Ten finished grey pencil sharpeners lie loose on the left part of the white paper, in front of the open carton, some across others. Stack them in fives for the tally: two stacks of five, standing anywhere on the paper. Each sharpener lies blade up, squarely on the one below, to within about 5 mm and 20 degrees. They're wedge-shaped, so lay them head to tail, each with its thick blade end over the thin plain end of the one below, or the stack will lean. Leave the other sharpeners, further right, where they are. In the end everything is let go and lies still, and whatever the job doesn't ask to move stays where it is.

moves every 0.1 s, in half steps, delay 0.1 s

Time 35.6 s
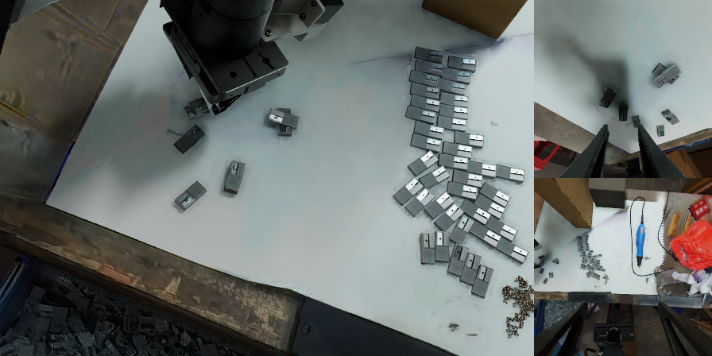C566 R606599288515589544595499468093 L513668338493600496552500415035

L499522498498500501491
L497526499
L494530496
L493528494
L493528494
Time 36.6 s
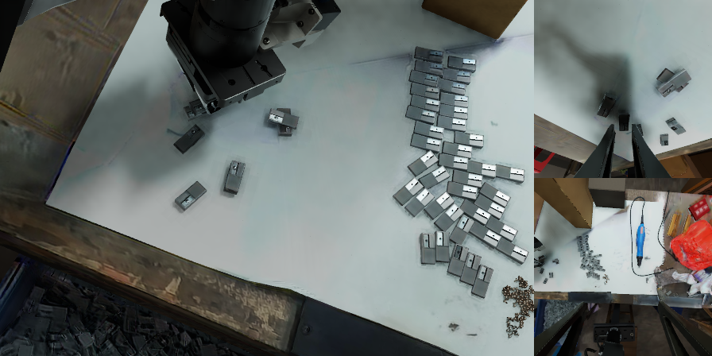C566 R606599288515589544595499468093 L514672339494600496552500415024

L493518494
L493516494
L496510495
L496504495
L496504495
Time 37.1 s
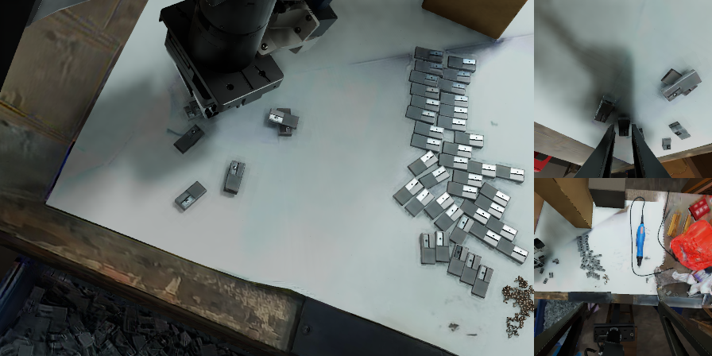C566 R606599288515589544595499468093 L513674338492600495552500415023

L496504497
L496504497
L496504497
L496504497
L496502497
L496502497
L498502496
hold
hold
L499502498500502500483
L499502498500502500483
L499500498500502500493
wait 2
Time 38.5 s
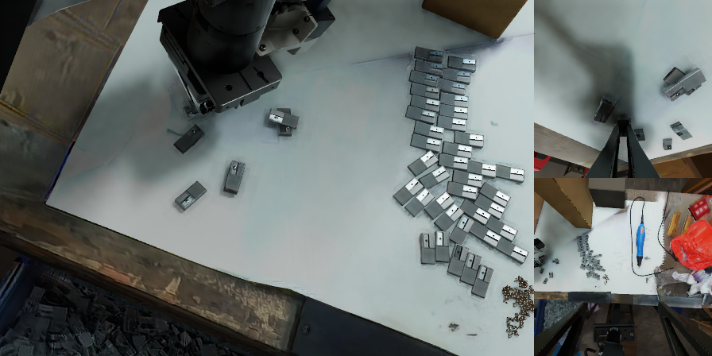C566 R606599288515589544595499468093 L513674338492600495552500415012

hold
L499488498
L499474498
L500460500502486499490
L500446500504470498490
L507442492506458495490
L520438486511450490490
L529442471513446490490
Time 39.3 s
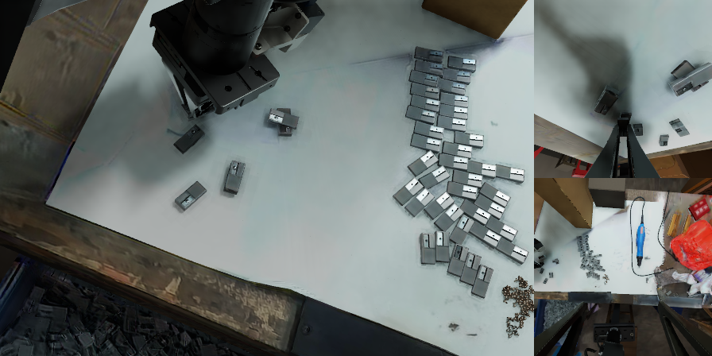C566 R606599288515589544595499468093 L511673337489599493564501423012

L534446455514444487490
L539456446514446487490
L542462452513448485490
L539464471512456483490
L537464480512458483490
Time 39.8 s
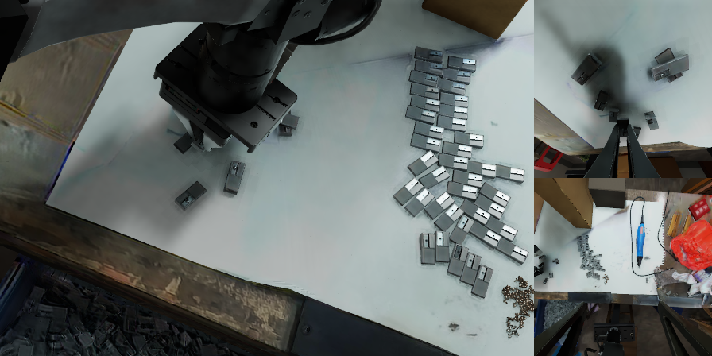C566 R606599288515589544595499468093 L514671326490599495581505441011

L534462484512462483490
L533462487510466484490
L532460487510470484490
L532462492510478484490
L527464492508476485490
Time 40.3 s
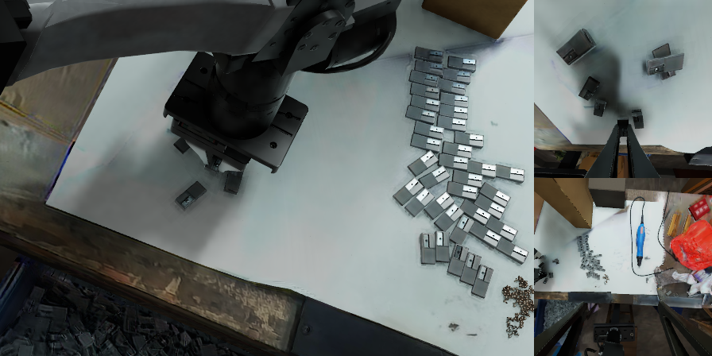C566 R606599288515589544595499468093 L516671322492600496591505458011

L528466494508474485490
L527466492510470484490
L529466491510472484490
L527464496508478485490
L526462503508486485490
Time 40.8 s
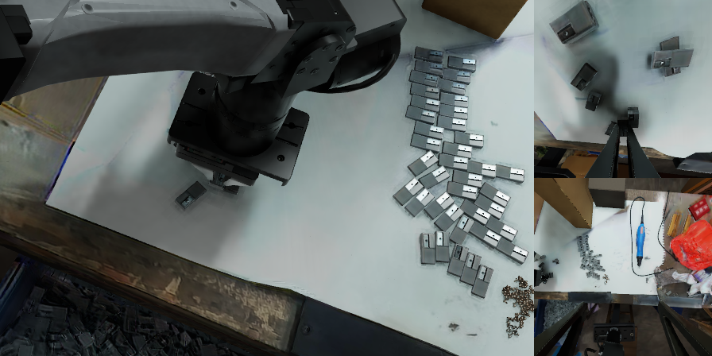C566 R606599288515589544595499468093 L517672319493600497596505472011

L523460507508490485490
L520460506507494486490
L520460506507496486490
L519462507507496486490
L518466505506498489490
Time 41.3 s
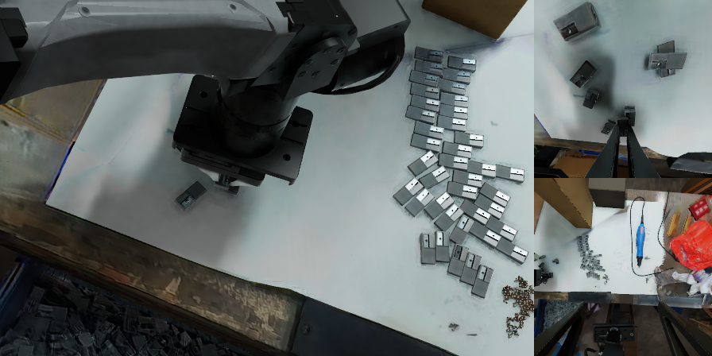C566 R606599288515589544595499468093 L518671319496600498597504475011

L512478503503498492490
L506494499
L504502500
L504502500
hold
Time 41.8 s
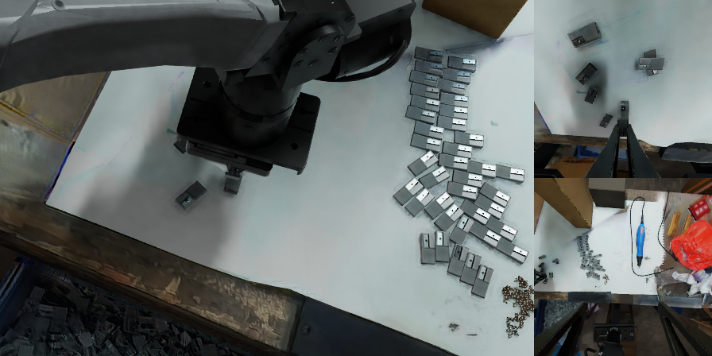C566 R606599288515589544595499468093 L520667319500600500597500476011

hold
L503508501
L503516501
L502520499
L499526498
L496530495500502504490
L490532493498502505490
L490532493497502508490
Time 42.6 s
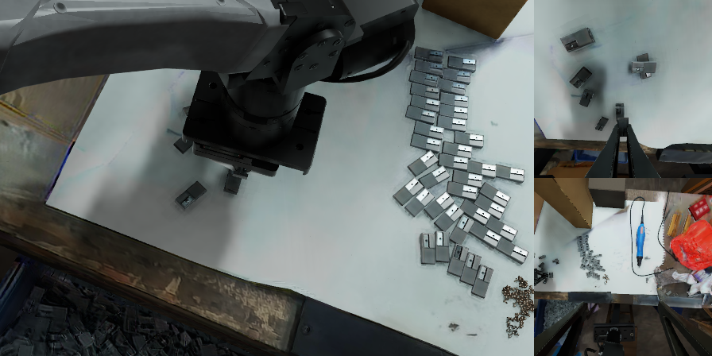C566 R606599288515589544595499468093 L522668320503600501597497476011

L489532494497502508490
L489530496497502508490
L488530497497502508490
L488530497497500508490
L488530497497502508490
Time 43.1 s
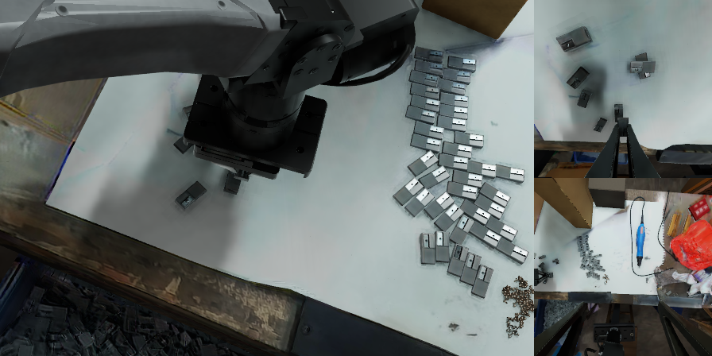C566 R606599288515589544595499468093 L522668320503600501597497476011

L487530495497502508490
L485530496497502508490
L487528495497500508490
L490522498499500507490
L496510500
hold
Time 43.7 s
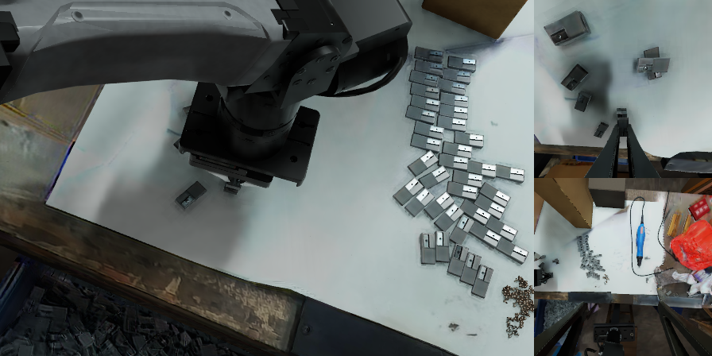C566 R606599288515589544595499468093 L520672319500600500597500476012

hold
hold
L498498501500500500531
L500498500500500500531
L500498500500500500523
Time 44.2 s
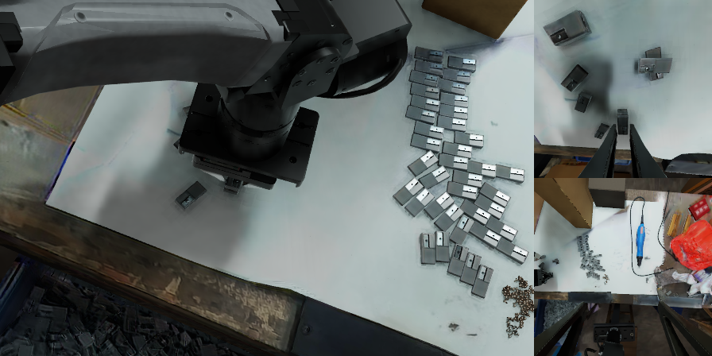C566 R606599288515589544595499468093 L520672319500600500597500476030

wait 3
L500486500
L500476500
L500462500
L503450501
L520450524
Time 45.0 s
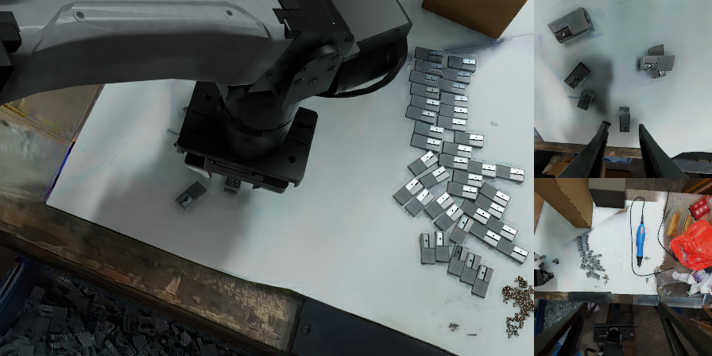C566 R606599288515589544595499468093 L520671319498600499597501476041

L533456547
L541472560
L527498558499500503500
L509510547494500507500
L503506536494502507500
